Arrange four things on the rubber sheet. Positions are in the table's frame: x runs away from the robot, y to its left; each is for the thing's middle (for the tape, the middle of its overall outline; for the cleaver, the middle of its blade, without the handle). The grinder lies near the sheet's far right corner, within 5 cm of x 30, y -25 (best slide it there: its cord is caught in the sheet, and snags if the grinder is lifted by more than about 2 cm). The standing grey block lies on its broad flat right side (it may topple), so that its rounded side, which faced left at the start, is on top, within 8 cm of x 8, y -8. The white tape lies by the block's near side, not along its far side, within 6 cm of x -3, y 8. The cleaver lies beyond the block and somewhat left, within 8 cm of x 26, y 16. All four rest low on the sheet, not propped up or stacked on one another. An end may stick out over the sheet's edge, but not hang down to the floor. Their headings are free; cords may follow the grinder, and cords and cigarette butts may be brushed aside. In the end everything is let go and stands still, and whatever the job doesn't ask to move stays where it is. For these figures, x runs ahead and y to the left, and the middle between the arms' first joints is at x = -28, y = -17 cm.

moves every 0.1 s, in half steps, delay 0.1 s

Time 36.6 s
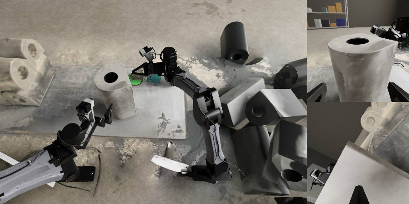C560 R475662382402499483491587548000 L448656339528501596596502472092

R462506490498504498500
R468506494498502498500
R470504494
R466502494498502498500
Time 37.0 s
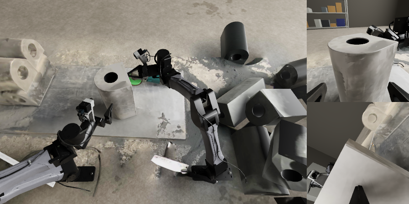C560 R469662378402500481490588547000 L448656339528501596596502472092

R449490481502500500500
R433478470506498502500
R414464451510494507500
R397450434515490511500
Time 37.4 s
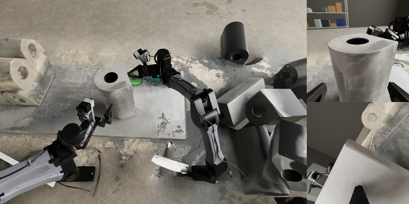C560 R469662378402500481491588546000 L448656339528502596596502472092

R399452435515490511500
R405456433516488509500
R410460423514482509500
R411458409514472509500
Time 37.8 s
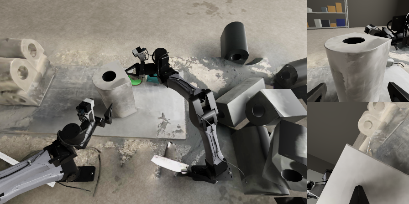C560 R466661382401501489496588547000 L448656339528502596596502472092

R403456401515470511500
R397454396515468511500
R390454390515468513500
R386452384515466513500
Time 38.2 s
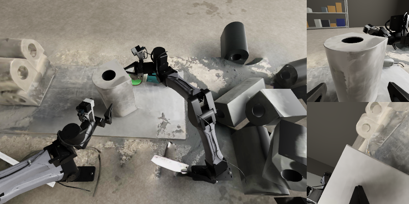C560 R463661385400501492498588547000 L448656339528502596596502472092

R386450380515466513500
R384450378515466513500
R386448378515466513500
R388446376515464513500
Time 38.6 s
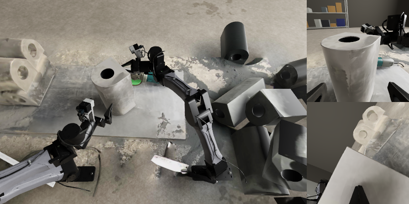C560 R459661389400501500501588548000 L448656339528502596596502472092

R391446368515460513500
R393444364517458513500
R399444356517454513500
R404442351519450515500
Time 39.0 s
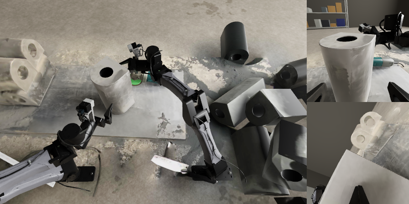C560 R456660392400501505503588547000 L448656339528502596596502472092

R410454345519446513500
R416462339517440513500
R422472356515444511500 L487494511500484498500
R429480372513450511500 L477488521500468494500
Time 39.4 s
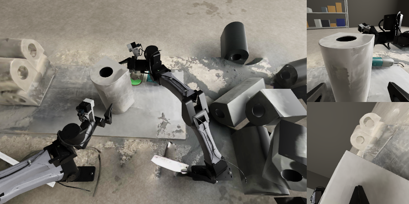C560 R455660393400501506504588547000 L448656339528501596596503472092

R434490390512456509500 L474482529500450492500
R441498411508464506500 L480470533503440488500
R449508433506472504500 L489456525509432484500
R456516454504480502500 L489448515513426479500
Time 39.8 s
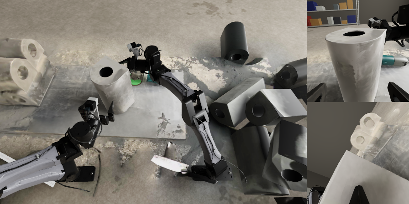C560 R455660393400501506504588548000 L448659343510505599599507490092

R469522476502490500500 L505456512513428479500
R482526503500498500500 L517460515515432479500
R501532526498500498500 L528472530511446485500
R522534547496502498500 L536484540509458488500
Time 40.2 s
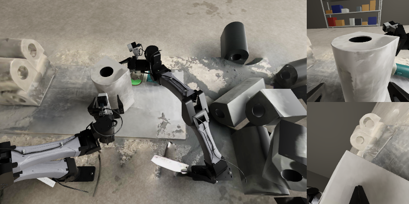C560 R455661393400501506504588548000 L454657347481502598598507518092

R533526562498504498500 L530488540506474492500
R540518570502504500500 L528492538504484494500
R537516560 L511492525502488496500
R524522537 L503488516502490496500
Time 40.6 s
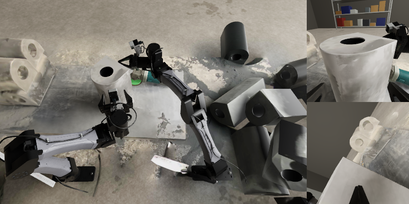C560 R458660400400499506503587550000 L460657352472501596596505528092

R507530516 L500490508502492496500
R499530510 L498494506500492498500
R497530510 L498494506500492498500
R497528510 L498494506500492498500
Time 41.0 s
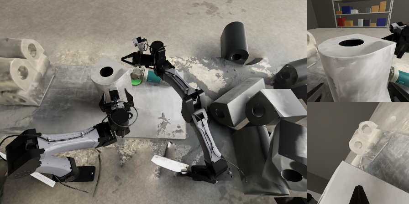C560 R461660402400499508503587550000 L461656353471501596596504529092

R498528508 L498498506500494500500
R500518506 L498506504
R502506504 L500506502
R502496502
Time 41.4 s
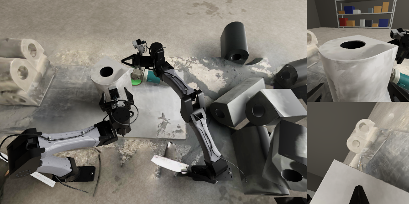C560 R460664403400501507504588547000 L460655354469501595595503531092

R502492500
R502494500
R502496500
R500496500
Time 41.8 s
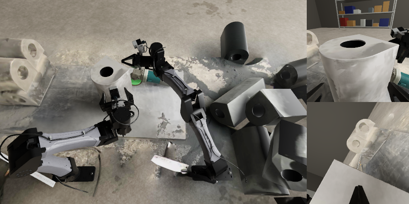C560 R460664403400501507504588548000 L460656354468501595595504532092

hold
R500496500
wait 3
R522506491514498493500 L489498517500494500500
R543516480527498485500 L480498535500490500500
R586522462535496474500 L478498545500492500500
R627500451544498466500 L486500545
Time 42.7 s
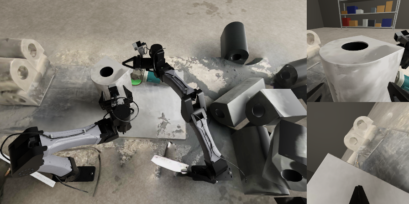C560 R462671402400506506508585553000 L458655357464501593593504536092

R657460442554496467500 L500502540500510500500
R670440435560496467500 L508502538500516500500
R668450427558494467500 L502502544498514500500
R663476418550492463500 L497500556498514502500
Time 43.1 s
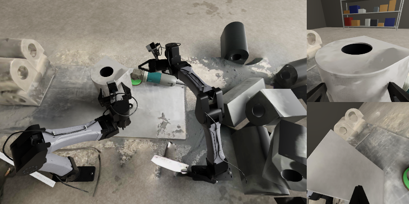C560 R486669398403521511522568570000 L457656360463501593593504537092

R658496420546492460500 L493494566498514502500
R658502420544492460500 L488488577496514504500
R658502420544494460500 L485482587496516502500
R658496420546496460500 L485482591498518502500
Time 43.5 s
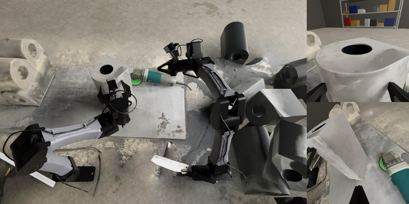C560 R511666392407533517531543585000 L456654364463501593593504537092

R656492420546496460500 L492488582498524502500
R652488422544498462500 L498494572498532502500
R632490429536500468500 L507504552496544504500
R614494436525502473500 L514510537496554504500
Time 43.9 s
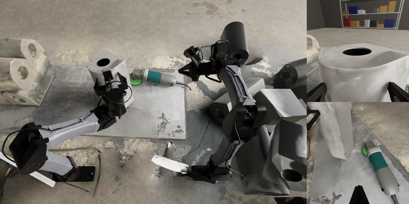C560 R538663387414543529538513592000 L452650371464501593593503536092

R577496448513502483500 L517518521494566504500
R552498457505504488500 L522524509494574504500
R524502461498502494500 L524526503494578504500
R510500460494502498500 L530528502492580504500
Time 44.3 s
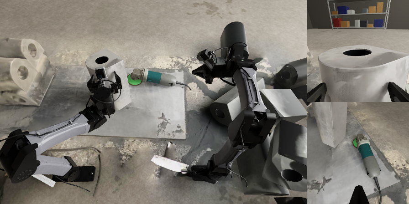C560 R551661385419546537541499591000 L447649373480501598598503520092

R502498462492502500500 L534530498492582504500
R502498464492502500500 L540532494492584504500
R502498464492502500500 L545530488494586504500
R502498464492502500500 L551530485494588502500
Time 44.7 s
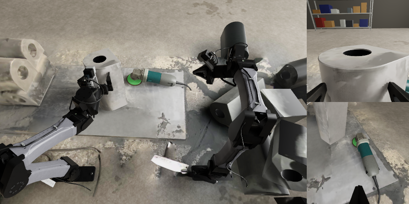C560 R552662384420547537541498591000 L440649373501502600600502499092

R502494470494502500500 L553528481494588502500
R501496482 L557526477496590502500
R500502492 L560524473496590502500
R500508498 L558520469498590502500
